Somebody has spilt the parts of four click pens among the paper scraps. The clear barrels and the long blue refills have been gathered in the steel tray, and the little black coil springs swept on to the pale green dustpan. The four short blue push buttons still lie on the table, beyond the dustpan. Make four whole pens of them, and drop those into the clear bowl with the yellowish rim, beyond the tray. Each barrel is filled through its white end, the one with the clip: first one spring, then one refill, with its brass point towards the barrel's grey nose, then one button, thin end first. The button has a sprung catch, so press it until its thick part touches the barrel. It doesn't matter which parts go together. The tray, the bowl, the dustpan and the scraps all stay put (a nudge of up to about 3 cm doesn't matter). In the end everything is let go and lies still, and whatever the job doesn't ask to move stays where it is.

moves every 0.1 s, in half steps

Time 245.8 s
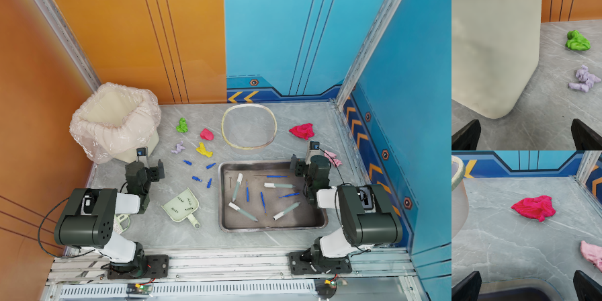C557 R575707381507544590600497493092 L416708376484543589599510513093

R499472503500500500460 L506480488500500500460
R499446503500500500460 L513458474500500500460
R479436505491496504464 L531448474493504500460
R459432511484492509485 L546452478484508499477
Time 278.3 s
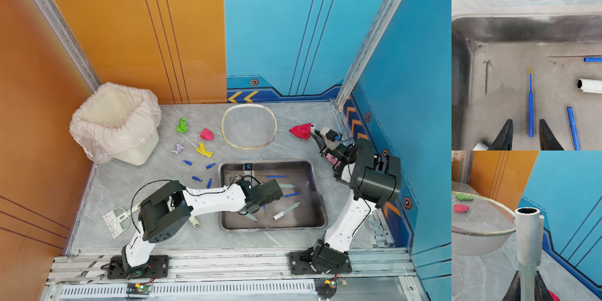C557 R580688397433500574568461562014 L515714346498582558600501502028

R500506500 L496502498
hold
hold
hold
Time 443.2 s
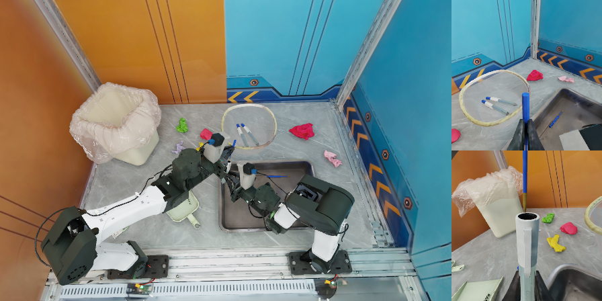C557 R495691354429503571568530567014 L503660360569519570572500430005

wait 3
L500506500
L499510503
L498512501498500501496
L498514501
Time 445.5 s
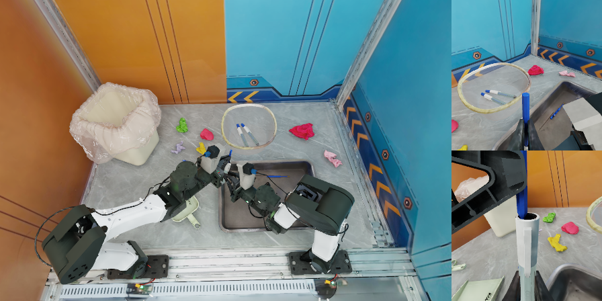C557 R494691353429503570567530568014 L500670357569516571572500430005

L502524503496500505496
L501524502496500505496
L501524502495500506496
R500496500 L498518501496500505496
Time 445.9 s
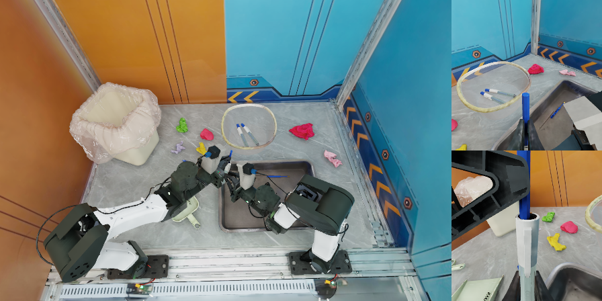C557 R495692354429503570568530567014 L500671358569517571572500430005

R500494500 L498514501
R500496500 L498512501
R500494500 L500512500
R500494500 L499510498
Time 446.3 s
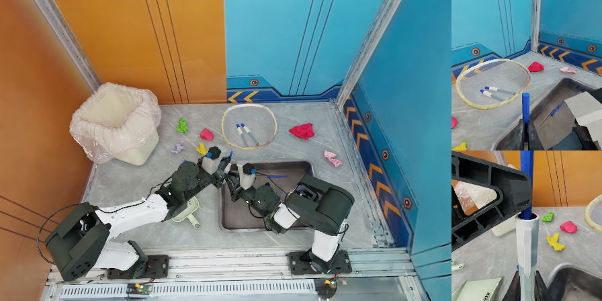C557 R495692354429503571568530567014 L500673358568519570572500430005

R500494500
R499496498 L498494501
R499494498 L500494500
R499494498 L500494500
R497496499 L502494499
R499496498 L500494500
R499496498 L500494500
R499496498 L500494500
R500496500 L500494500
R500496500 L500494500
R500496500 L500494500
R500496500 L502494499
R499496498 L500496500
L500496500
hold
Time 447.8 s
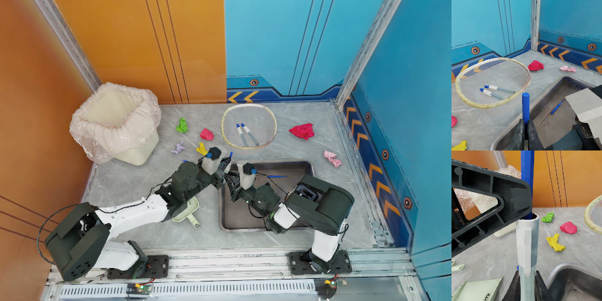C557 R495692354429503571568530567014 L500673357569520570571501430005

hold
hold
hold
L501498502500500500526
L501498502500500500526
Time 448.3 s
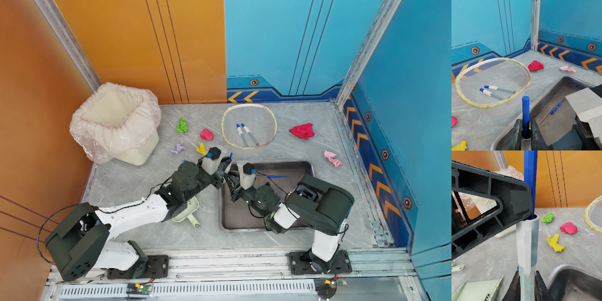C557 R495691354429502571568530567014 L500674357568520570571501430020

L501498502499500498519
R500504500 L501492502
R500506500 L501488502
R500506500 L503488501
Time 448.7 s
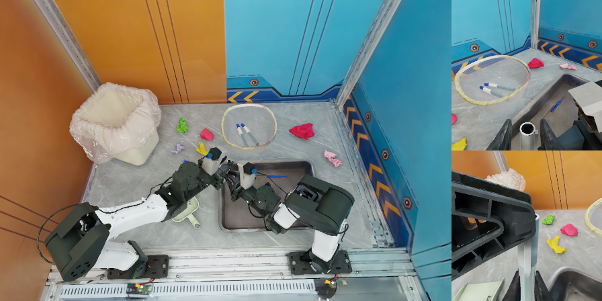C557 R495690354429501571568530567014 L500674357568521570571501430030

R500506500 L503490501
R500506500 L503490501
R493492525505492497490 L492472496
R486478551513486494490 L485456489
R481468564517482493490 L480448482501498497500
R481472564520476486490 L482474498487492499500
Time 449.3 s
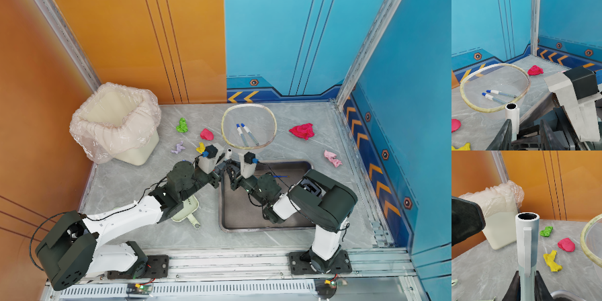C557 R494682365428494569566525571014 L498664355569515571572500430030

R484488557520470479490 L486512515471486503500
R488502550516470477490 L490544524463484506500
R496510551516470474490 L485564532457480508500
R504518551515468473490 L483576536455476509500
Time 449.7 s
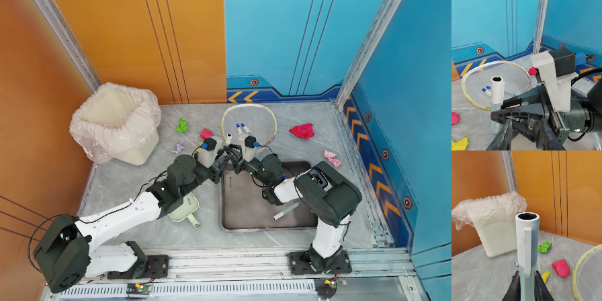C557 R496677375422491562561514578014 L498665358565523572575491435030

R507522546513470474490 L482574537457476508500
R519524545512470475490 L481572535458474507500
R526528541512466475490 L478570535460472506500
R530530540509468474490 L478568532463472506500
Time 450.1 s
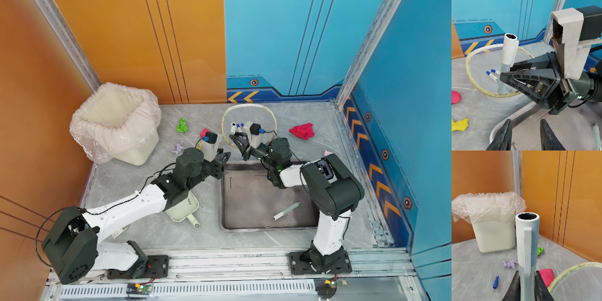C557 R502674386416492553554500584014 L497671363558536574582481445030

R543534538509468477490 L476570531463470506500
R548538530507468475490 L473570531463470506500
R549544525504468478490 L473568531465470505500
R555548520502468482490 L469570529463468506500
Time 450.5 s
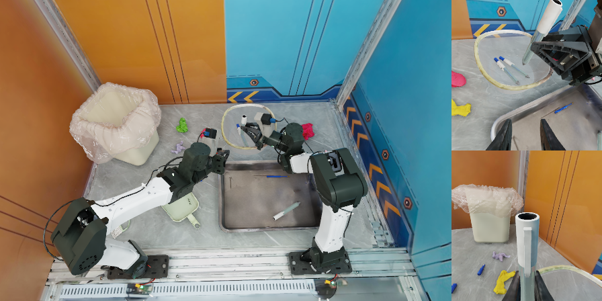C557 R512672394411494544545488589014 L495676367549546574587473459030

R559550515500468483490 L468572527464466508500
R560552512499470484490 L467570525464468508500
R537546501495476489490 L460576527462462509500
R512542492493482493490 L453582527460458508500
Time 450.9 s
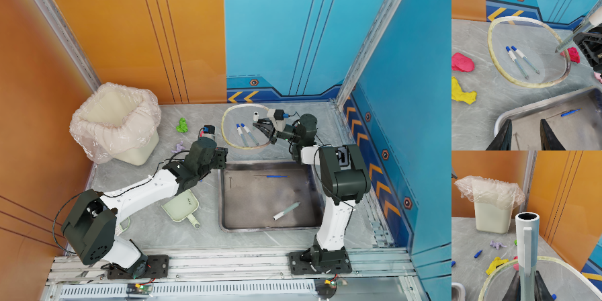C557 R523674398407497537536481591014 L493681372539556573592468476030

R494542487489486495490 L449586528458452510500
R489542491488490496490 L444590524457450512500
R491542494486492497490 L440590519459446514500
R492540496486494497490 L434590514460446516500
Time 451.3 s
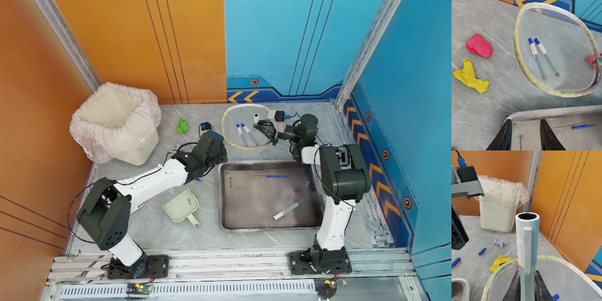C557 R522675397406498533533481593014 L490689378523567570594467501030

R493534497486494497490 L429588510463444516500
R494520499492496498490 L424588506464442518500
R496506498 L422584503465442519500
L420582500466440521500
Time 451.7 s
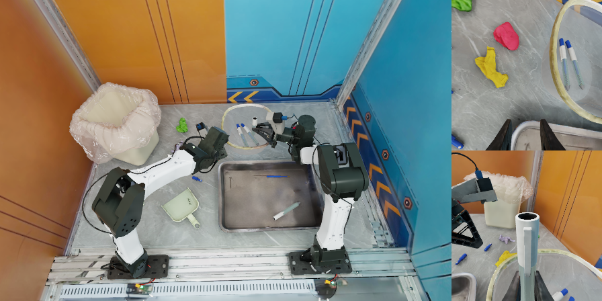C557 R522679396405501531531486594014 L484696382506576564591470528030

L415580496468440524500
L411578491469440526500
L408576486472440529500
L404570481473440531500
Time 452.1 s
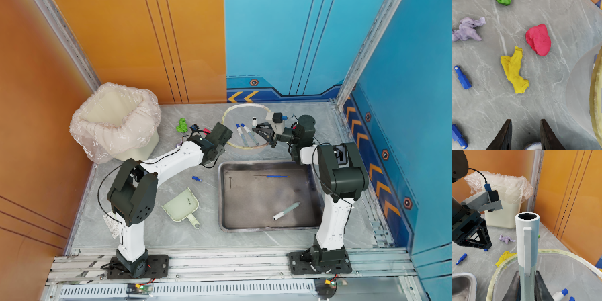C557 R522679396405501531531486594014 L477702385487582556581477553030

L402566478475438534500
L398562475476440536500
L399558473478442539500
L400552467480446541500
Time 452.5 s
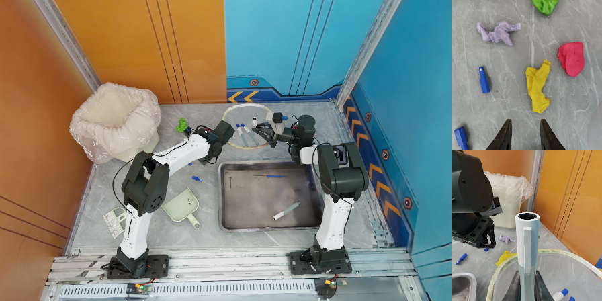C557 R522679396405501531531486594014 L470708387468583546565485574030

L410544465480456538500
L422542464482466534500
L431540463483476531500
L439540464484482530500
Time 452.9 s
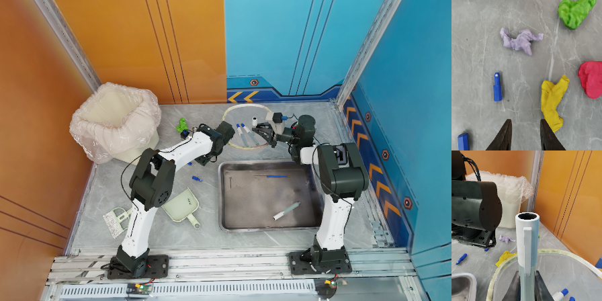C557 R522679396405501531531486594014 L465711386457581539554488583030

L443540466483486529500
L445540470483486529500
L446540471482488527500
L446540471482488527500
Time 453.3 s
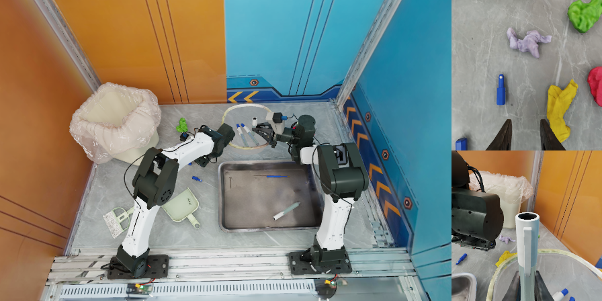C557 R522679396405501531531486594014 L463714386453580537550489586030

L450534469482490527500
L452528470483494524500
L455524470483496524500
L457522469483496524500
